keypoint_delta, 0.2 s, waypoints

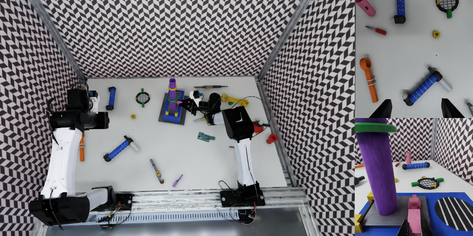R 40 859 580, -99 1 16, 16 0 99, 13. L -313 699 378, -2 88 47, 100 0 3, 59. Camera 943, 2 87 49, 100 -2 0

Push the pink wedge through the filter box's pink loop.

R496502500502500515498500488 L499500500508499501499501500
